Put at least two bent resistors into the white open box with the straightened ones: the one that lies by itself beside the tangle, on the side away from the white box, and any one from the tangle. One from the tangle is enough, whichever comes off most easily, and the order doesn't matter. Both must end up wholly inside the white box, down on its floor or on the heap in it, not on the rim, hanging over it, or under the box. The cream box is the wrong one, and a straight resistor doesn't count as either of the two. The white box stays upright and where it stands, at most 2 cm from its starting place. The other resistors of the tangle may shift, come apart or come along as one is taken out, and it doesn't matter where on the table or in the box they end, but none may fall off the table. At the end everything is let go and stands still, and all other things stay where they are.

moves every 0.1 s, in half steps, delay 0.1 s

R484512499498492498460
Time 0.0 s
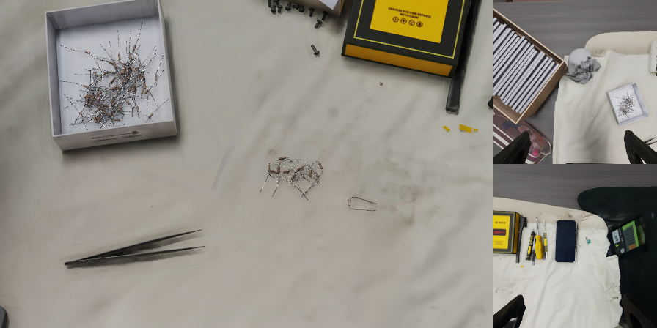C570 R595627321510589545598500480093 L421625356508587548598502480093

R467524496495484497460
R446540491491474495460
R435544487490468492476
R445534487492470491485
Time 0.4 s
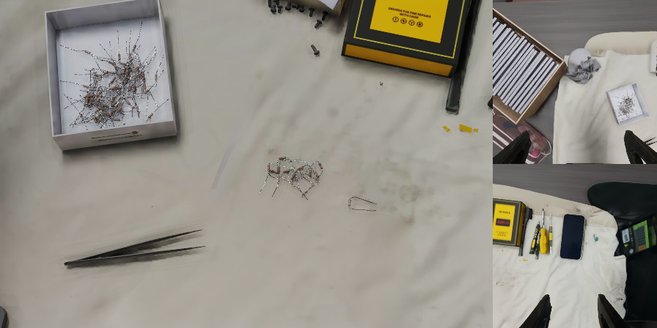C570 R590631321506591542599500487045 L421625356508587548598502480093

R445534489494470491500
R443538490492470489500
R449536489492472491500
R445538489492470491500
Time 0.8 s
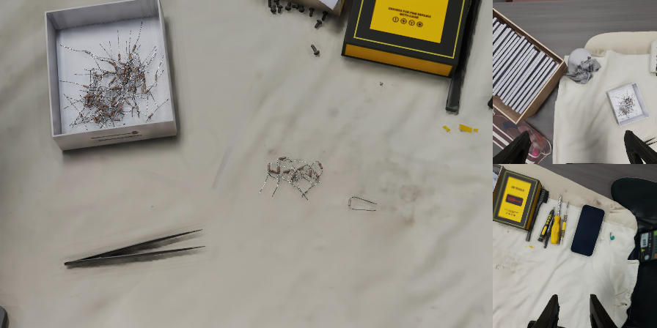C570 R578639319501593537600496507031 L421625356508587548598502480093

R445540489494470489500
R451538488494472491500
R447538489492470491500
R448538491492470491500
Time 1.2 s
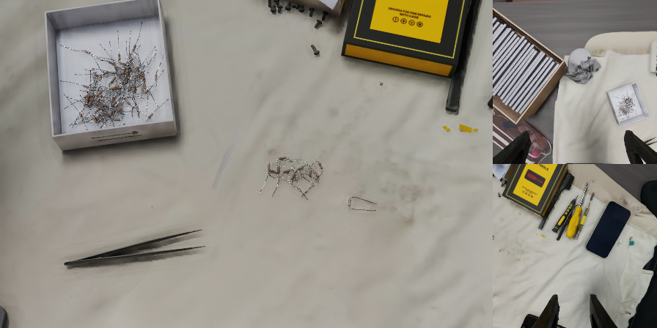C570 R568646317498595532597494525031 L421625356508587548598502480093

R452536490494474491500
R445542489492472491500
R446546491490470490500
R452544492490474492500
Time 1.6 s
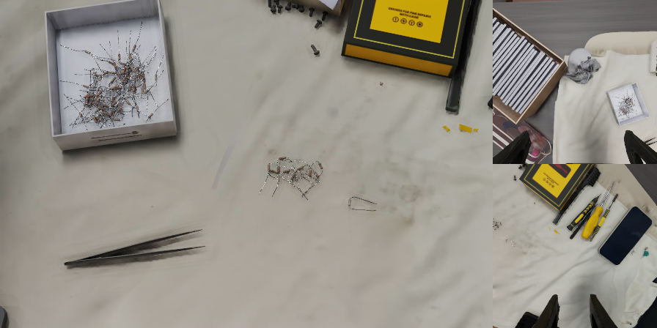C570 R559652315497596528591492541031 L421625356508587548598502480093

R448548493488472492500
R446550491488470490500
R452544492490472492500
R448550491488470492500
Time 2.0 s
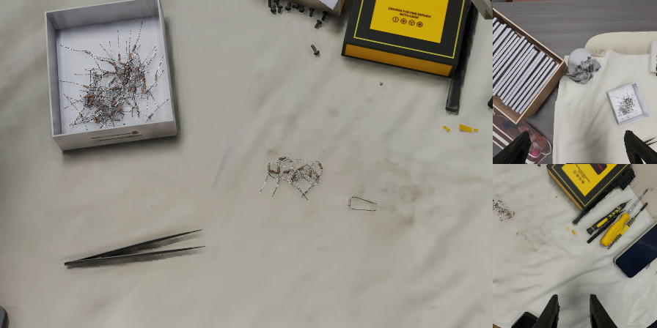C570 R549659314496598522583491556031 L421625356508587548598502480093

R448552491488470490500
R452548490490472492500
R447552489488470490500
R449554489488468490500
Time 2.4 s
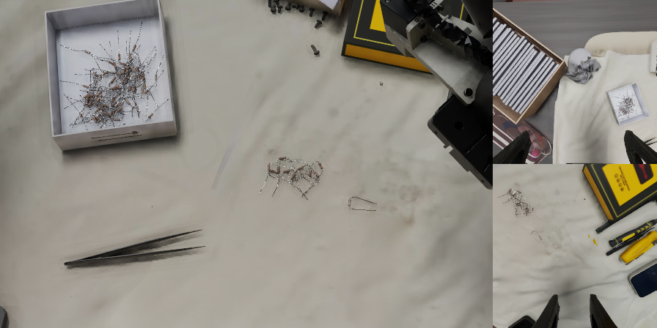C570 R540667313496599516572492569031 L421625356508587548598502480093

R456550492490472492500
R453556488488468492500
R453560488488468492500
R457556489488470492500
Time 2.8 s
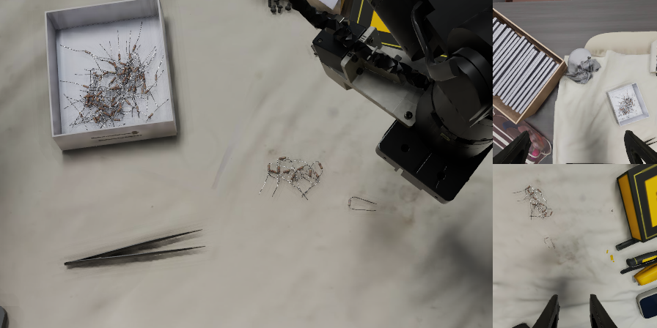C570 R532674312498599511560493579031 L421625356508587548598502480093

R463558486488470492500
R472552489489472494500
R478550488489474494500
R481548487489478494500
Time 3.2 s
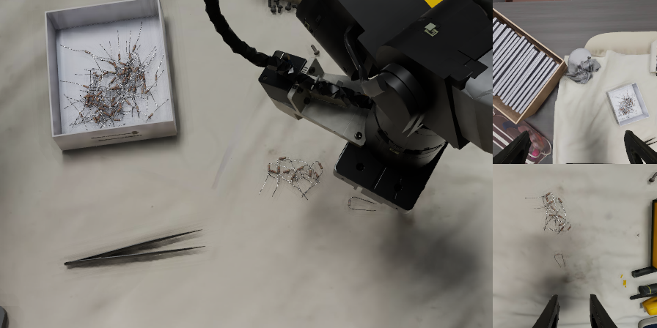C570 R526683312500600507548494588031 L421625356508587548598502480093

R487534486489482496500
R493530485491484495500
R497526484491486495500
R499528484489488496500
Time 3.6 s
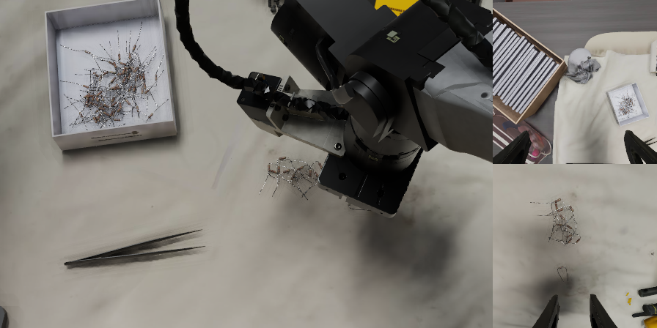C570 R523688313501600505540495591031 L421625356508587548598502480093

R501528484489488496500
R503528483489490496500
R503528481489490496500
R501526482489490496500
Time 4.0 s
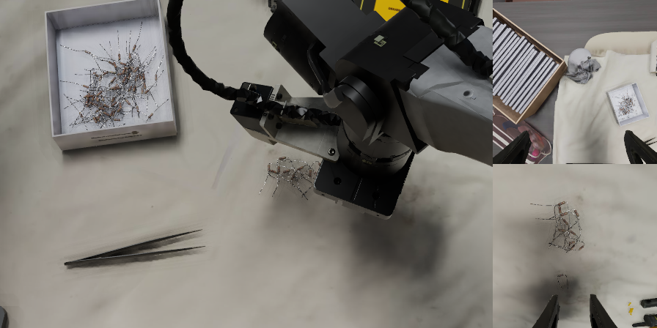C570 R522691313502600505536495593031 L421625356508587548598502480093

R503520481489492496500
R505514481489494498500
R505510481489496498500
R507508481489496498500
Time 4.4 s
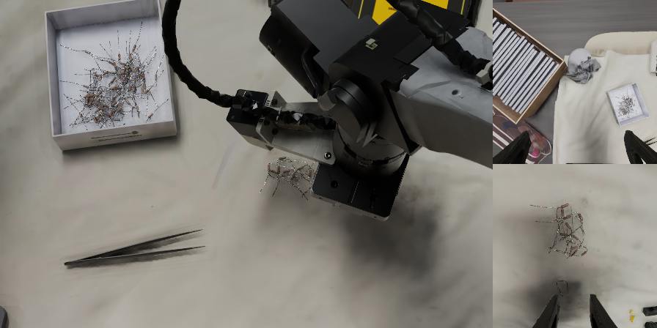C570 R522692313502600504534496594031 L421625356508587548598502480093

R507508481489498498500
R507508481489498496500
R509508480491498495500
R509506482493498495500
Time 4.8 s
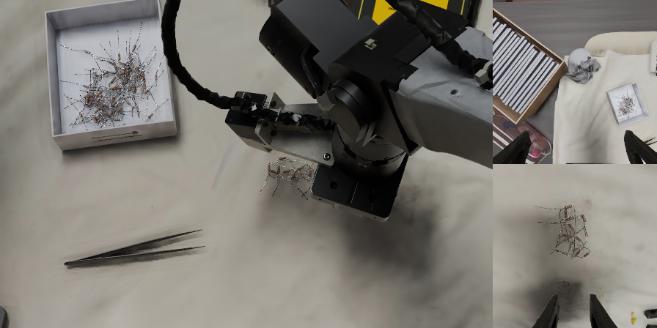C570 R522693312502600503533497594031 L421625356508587548598502480093

R506502487495498497500
R503500493
hold
hold
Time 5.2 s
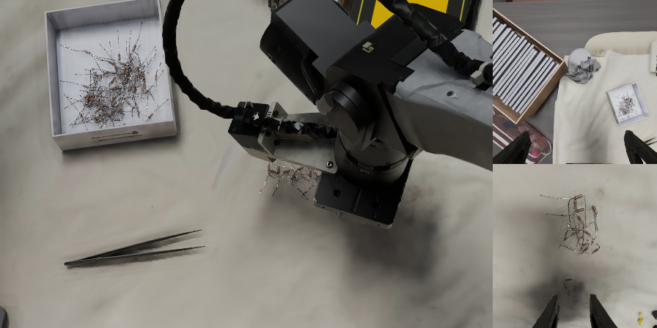C570 R523693311503600500532499595031 L421625356508587548598502480093

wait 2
R498508498
R498516498
R497522496
R496518503
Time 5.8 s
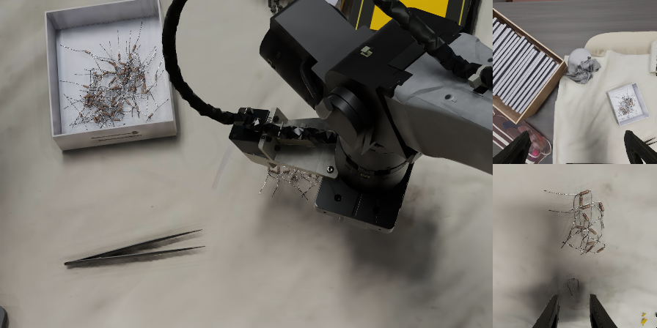C570 R523694309504600499532500595031 L421625356508587548598502480093

R493516507
R494516509505502503500
R494514509
R495516507
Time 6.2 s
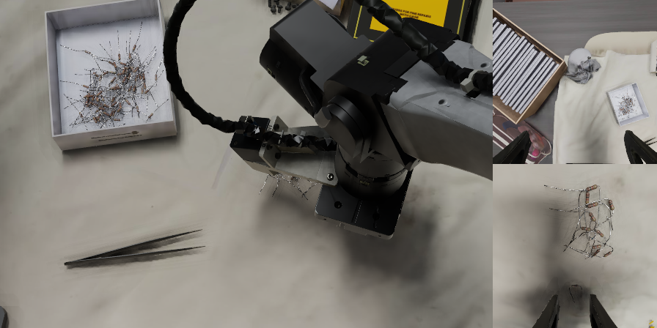C570 R523697309505600498531500595031 L421625356508587548598502480093

R494518509
R494514509
R494510509
R494510509
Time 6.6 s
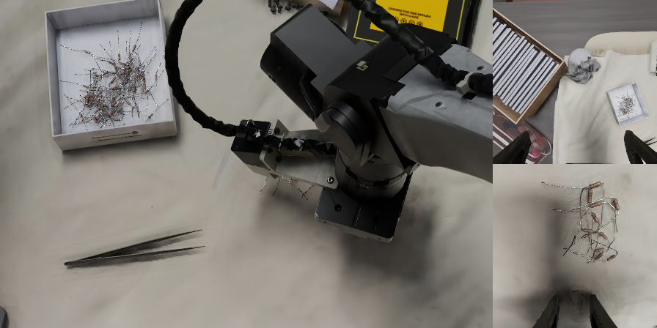C570 R523698309505600498531500595031 L421625356508587548598502480093

R494510509
R494510509
R494510509
R494510509
R494510509
R494510509
R494510509503502504469
R494510509503502504469
R495510505502502502488
R497510505500502502490
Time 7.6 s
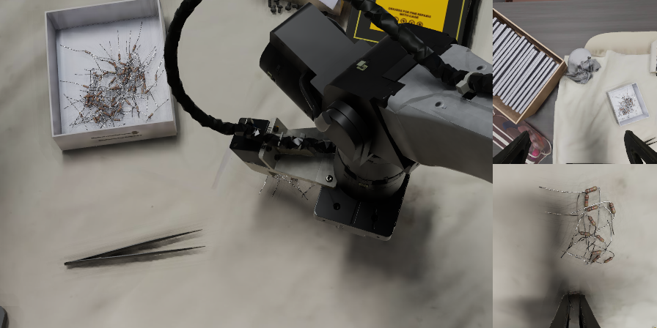C570 R523698309504600499531499595011 L421625356508587548598502480093

R497510505500502502490
R497510505500502502490
R497510505
R497510505
R497494505
R497480505
R497450505
R495420507
R494426509505502503490
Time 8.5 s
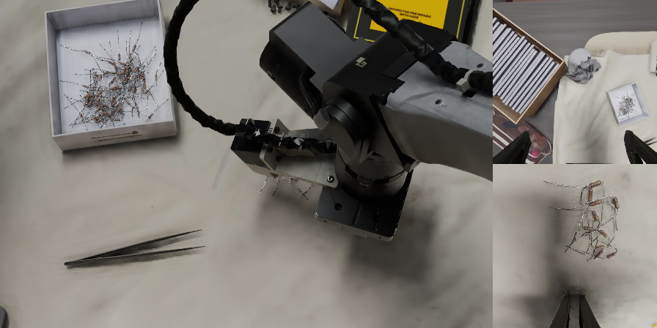C570 R523696309505600498531501595011 L421625357508587548598502480093

R495446507505502505490
R502472500
R500482502
R497484505
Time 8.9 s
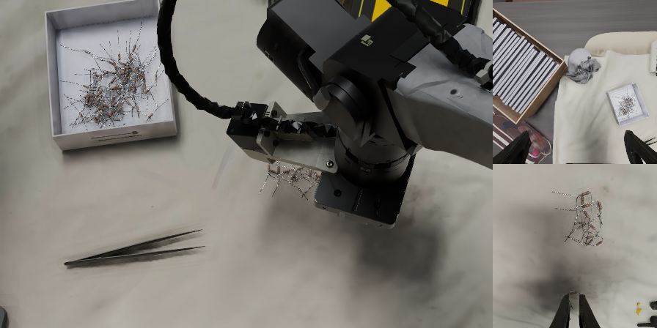C570 R523690309505600498531500595011 L421625357508587548598502480093

R497484507505502503490
R495484509505502503490
R495484509505502503490
R495488507
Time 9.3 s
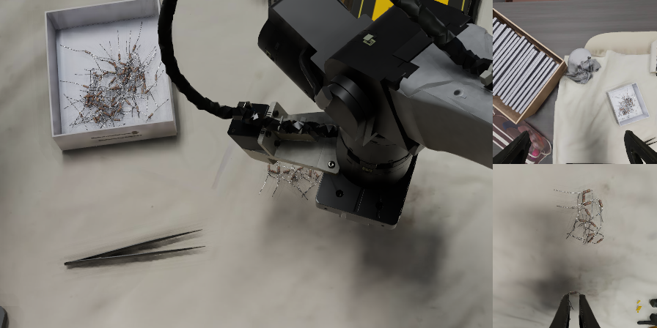C570 R523689309504600498531500595011 L421625357508587548598502480093

R497496505
hold
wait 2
R484486511505496503490
R467472520509492506490
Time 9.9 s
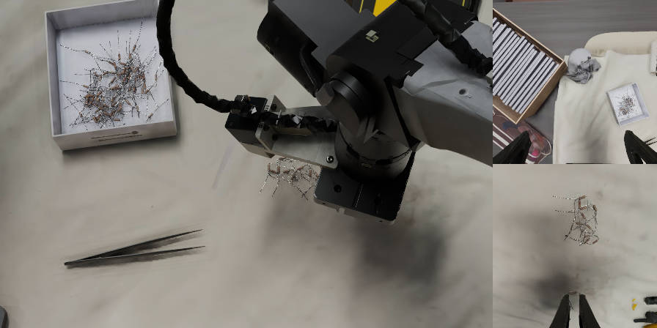C570 R522688310503600500531499595011 L421625357508587548598502480093

R447464534514488510490
R436466540516482509490
R436474540514480508490
R434494542513478506490
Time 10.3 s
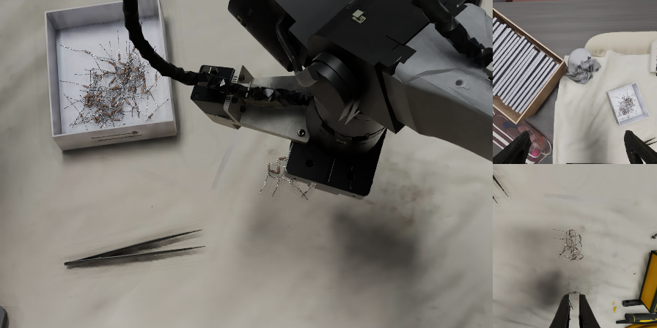C570 R513680316495600508527493596011 L421625357508587548598502480093

R433506544513478504490
R429512547515478505490
R422514552517478507490
R417514557520478509490
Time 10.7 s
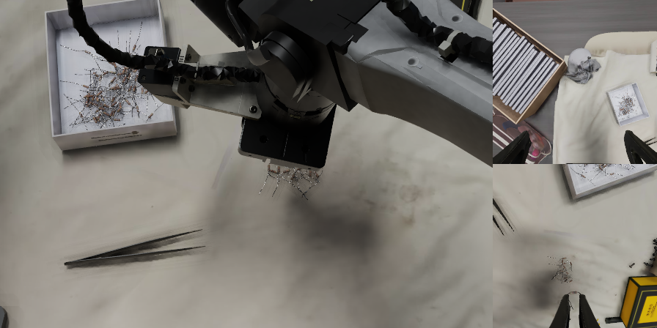C570 R503678321490599513519489598011 L421625357508587548598502480093

R417516559522478508490
R415518560522478510490
R415518562522478510490
R415516562522478510490
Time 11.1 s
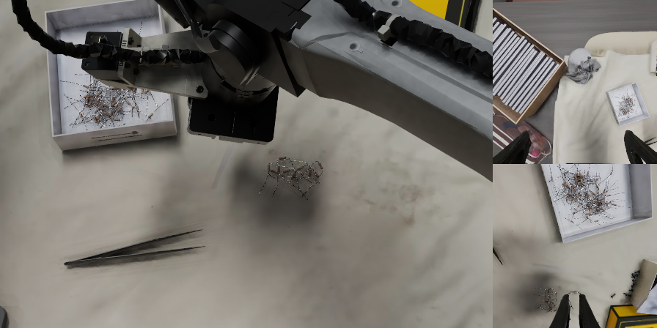C570 R492679328483597519510482598011 L421625357508587548598502480093

R411516562524478512490
R411516562524478512490
R411518560524478512490
R415530560524478512490
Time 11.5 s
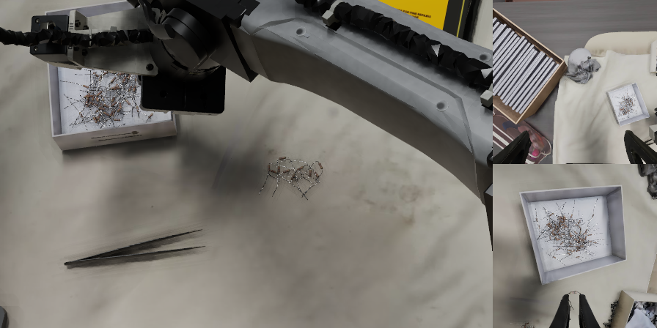C570 R480680336475593526503474596011 L421625357508587548598502480093

R426540552522480510490
R437546546520482509490
R442542541518484509490
R453528533516488509490
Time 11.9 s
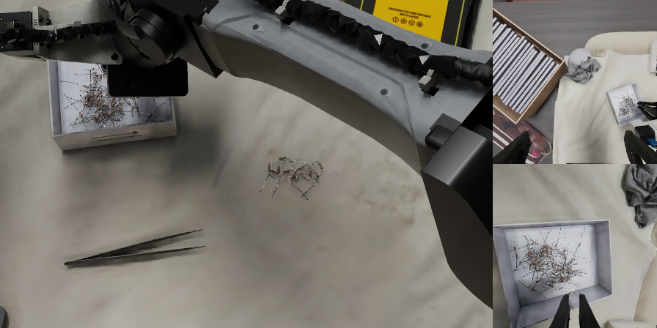C570 R471684342469590531496467594011 L421625357508587548598502480093

R462526525514488510490
R471528517514490508490
R476538512511490506490
R483548507507490505490
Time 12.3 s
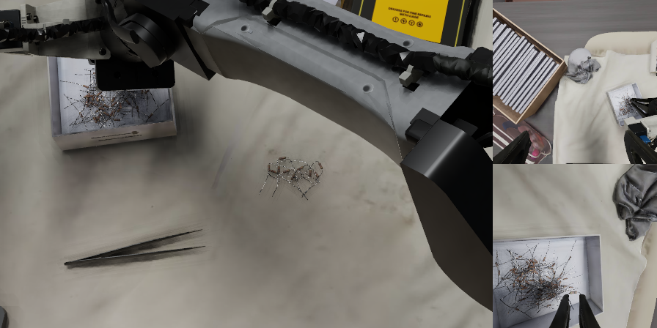C570 R467685345465587534494461592011 L421625357508587548598502480093

R485550505507490503490
R485548505507492503490
R485550505507492503490
R487550504505492503490
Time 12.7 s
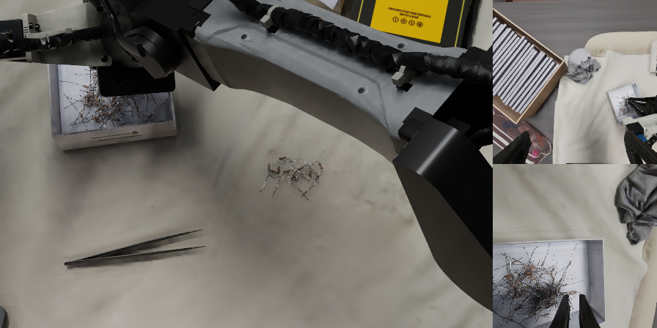C570 R466688346463585536492458591011 L421625357508587548598502480093

R488544502502494502490
R490538502502494502490
R492534501
R492534501
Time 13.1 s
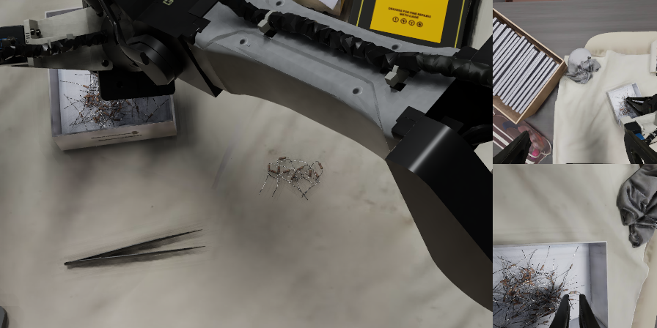C570 R466689346461585537492457590011 L421625357508587548598502480093

R494534501
R496530501
R498520498
R496506501
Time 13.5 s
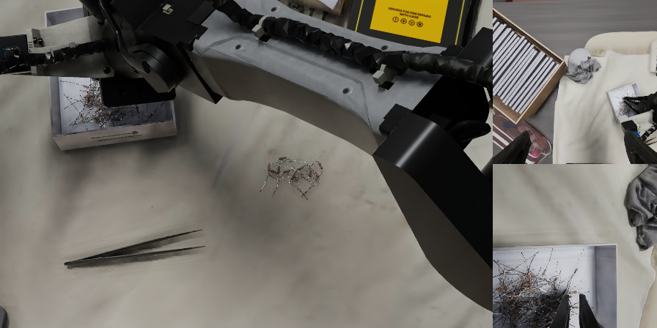C570 R465693346461585536490457590011 L421625357508587548598502480093

R496498503
R498496500
hold
hold
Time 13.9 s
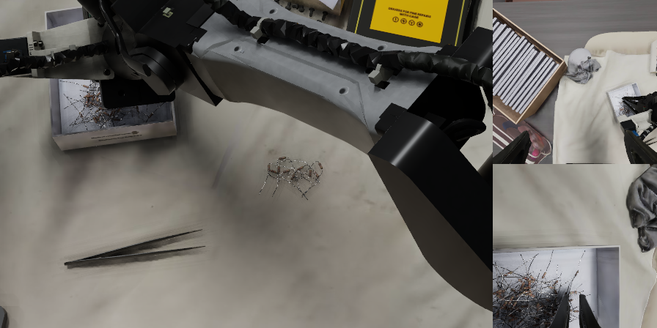C570 R465694346460584536490457590011 L421625357508587548598502480093

hold
R500496500500500500514
R500494500500500500513
R502480498500500500511
R504468497
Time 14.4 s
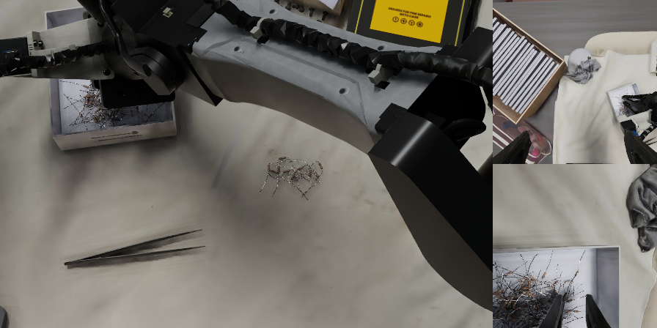C570 R465694346460584536490457590023 L421625357508587548598502480093

R533446482496492489500
R563422467491482481500
R582418457490476477500
R590420456492474479500
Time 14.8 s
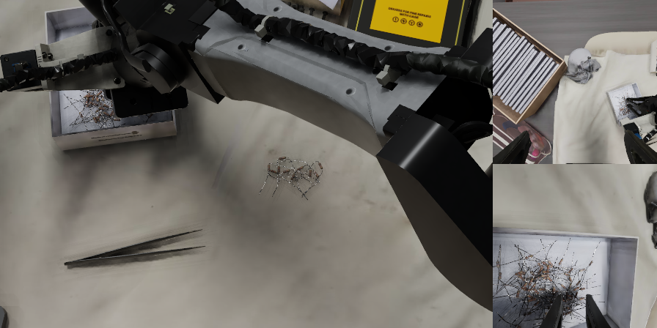C570 R469693343465589530482462591023 L421625357508587548598502480093

R594444457492474477500
R602476447487474472500
R604492443484472468500
R603490441485474470500
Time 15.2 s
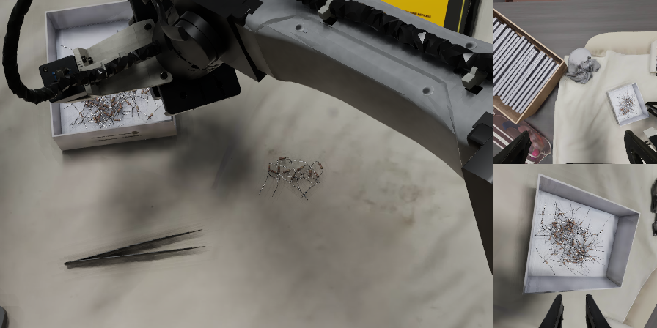C570 R481685338471593524467467589023 L421625357508587548598502480093

R602484444485474472500
R602480444487474474500
R598482446487474474500
R598496446487474472500
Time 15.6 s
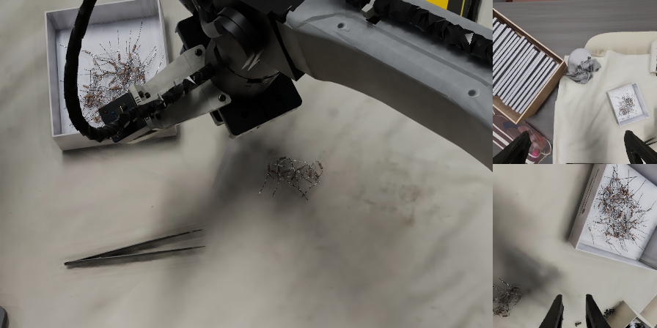C570 R494686331481597515453478585023 L421625357508587548598502480093

R591504452487474474500
R584510457488478476500
R575506464492482477500
R559496475495486483500
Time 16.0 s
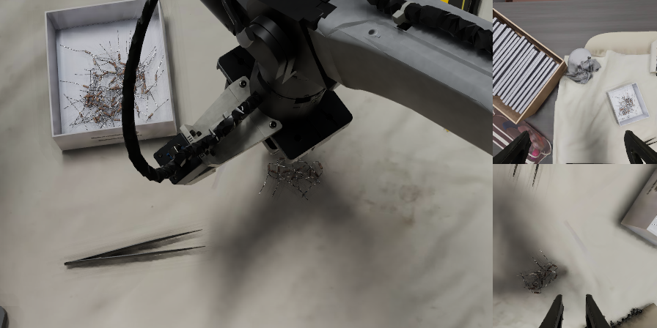C570 R505689325490599506441489580023 L421625357508587548598502480093

R551492479497488484500
R546492482498492486500
R546494482498494486500
R544492484498494486500
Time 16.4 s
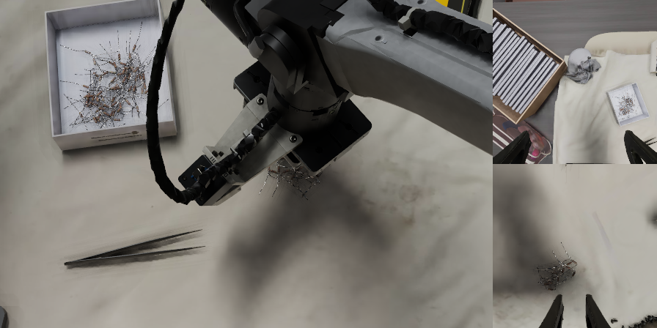C570 R509692323495600504436494577023 L421625357508587548598502480093

R542492486498496488500
R540490487498496488500
R540492485498496488500
R536488488498496488500
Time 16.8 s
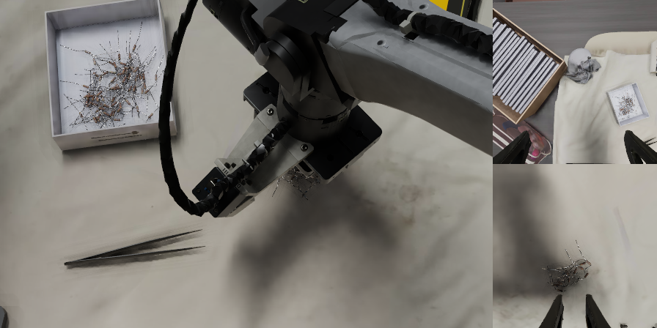C570 R511693322498600503434496575023 L421625357508587548598502480093

R533486490498498490500
R529482493499500492500
R527482493499500492500
R527482491499500492500
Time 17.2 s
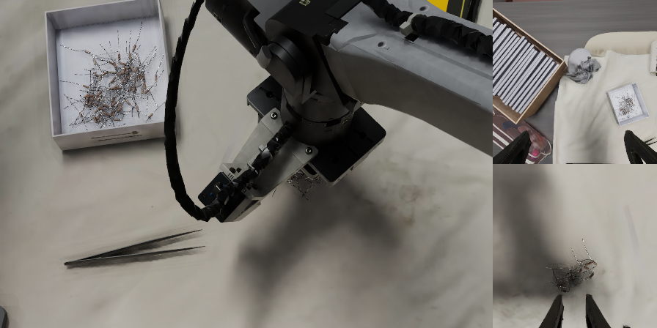C570 R513694321499600502432498574023 L421625357508587548598502480093

R527482491499500492500
R527482491499500492500
R523484492499502494500
R517490493
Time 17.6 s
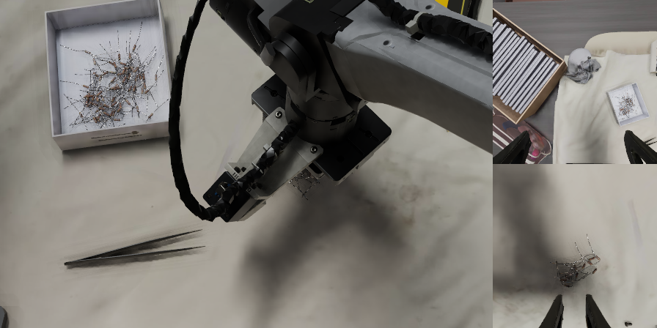C570 R514693321500600503432498574023 L421625357508587548598502480093

R511496492
R505502495
hold
hold
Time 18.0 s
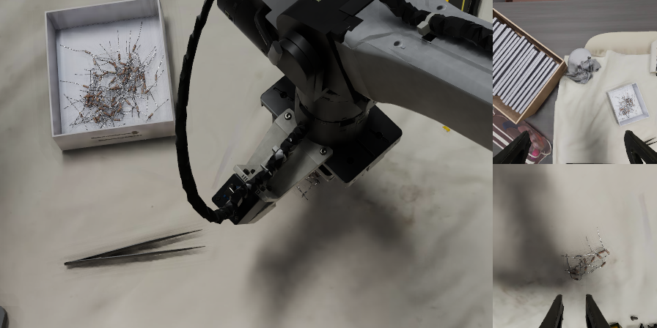C570 R516692320502600502433500574023 L421625357508587548598502480093

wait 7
R498512502
R499520504500504500500
R499526504500506500500
R497528507500508500500
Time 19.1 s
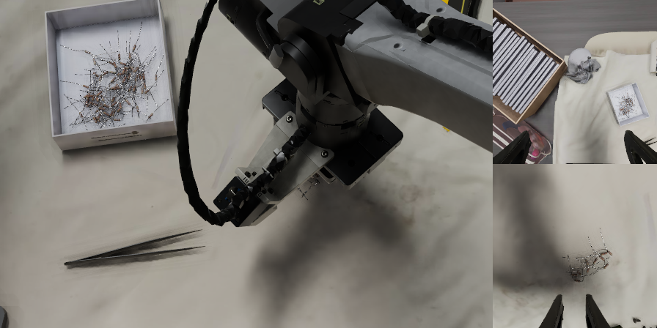C570 R516693320502600502433500574023 L421625357508587548598502480093

R497528505500506500500
R497530505
R498532502
R498530502
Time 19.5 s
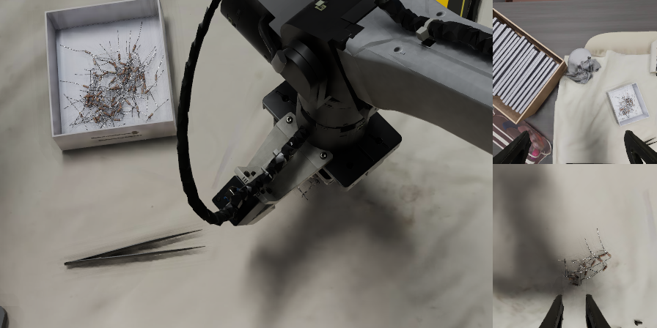C570 R516694320502600503434499575023 L421625357508587548598502480093

R500530502
R498530502
R500528502
R500524500
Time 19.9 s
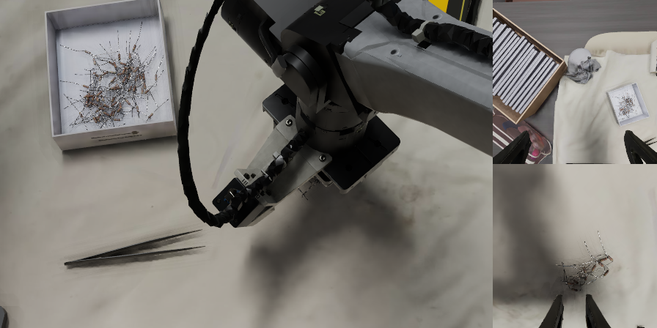C570 R516696321501600503434498575023 L421625357508587548598502480093

R500520500
R500520500
R500518500
R500518500
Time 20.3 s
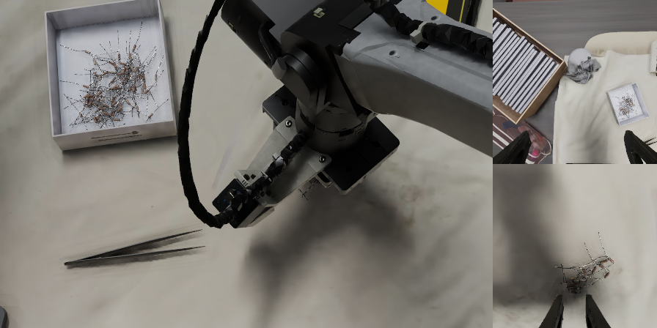C570 R516697321501600503434498575023 L421625357508587548598502480093

R500516500
R500510500
R500506500
R500506500
